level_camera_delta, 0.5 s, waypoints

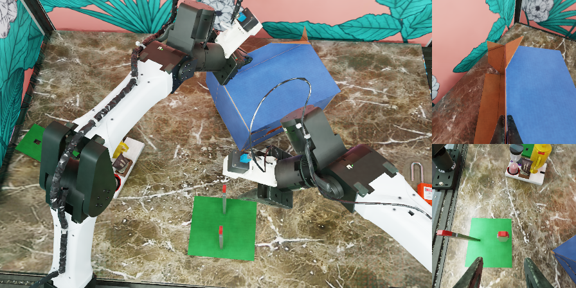R 39 672 222, -71 70 7, 9 0 100, 44. L 52 668 514, 73 56 39, 47 0 -88, 3. Camera 873, -2 91 42, 100 2 0

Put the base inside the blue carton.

R464548503499502499500 L446416475551497516497
